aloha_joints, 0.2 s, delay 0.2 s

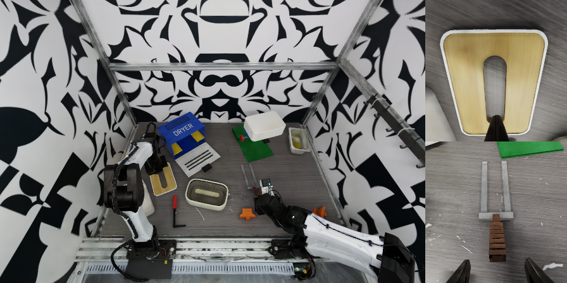R joints 53 48 20 -27 30 35, 199 -178 77, 70 11 -70, 15 -99 0, 60. L joints 2 105 76 -59 1 -20, 338 320 64, 2 0 -100, 40 -92 1, 0. Camera -115 53 894, 62 -1 -78, 0 -100 0
[0.041, 1.830, 1.320, -1.032, 0.011, -0.358, 0.00, 0.925, 0.845, 0.354, -0.467, 0.528, 0.603, 0.63]

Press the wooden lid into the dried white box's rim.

[0.041, 1.833, 1.310, -1.029, 0.011, -0.357, 0.00, 0.925, 0.845, 0.354, -0.467, 0.528, 0.603, 0.63]
